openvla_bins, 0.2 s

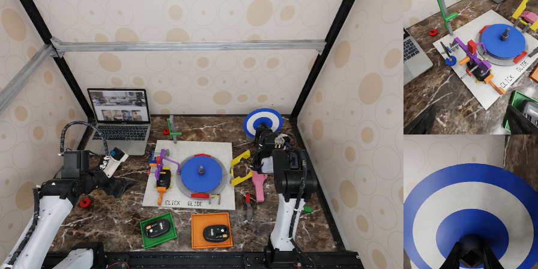R 287 -35 1007, 20 -66 73, -1 74 67, 27. L -277 147 778, 50 2 86, 73 52 -44, 90. Camera 879, 0 -65 -76

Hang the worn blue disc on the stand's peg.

128 128 128 128 128 128 0 128 128 128 128 128 128 246
